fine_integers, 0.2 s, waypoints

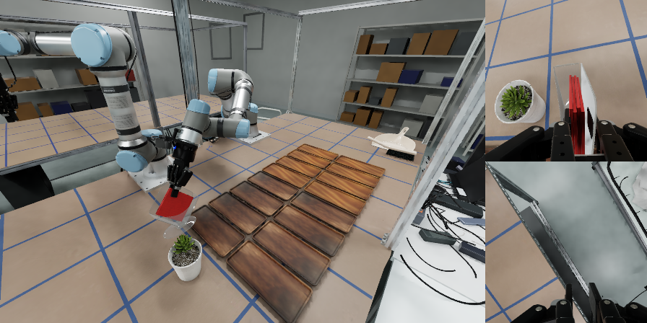R -286 -799 349, 0 -1 -100, -86 50 -1, 22. L 436 -490 181, 21 -57 -79, -97 0 -25, 21. Camera 958 -691 592, -61 62 -50, 72 70 0
-28594,-79859,34927,15610,-27215,222,2184,43561,-48952,18106,18728,-20251,8627,2095

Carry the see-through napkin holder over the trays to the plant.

-28621,-79844,34926,15604,-27218,221,2225,43744,-49430,18016,18719,-20246,8643,37
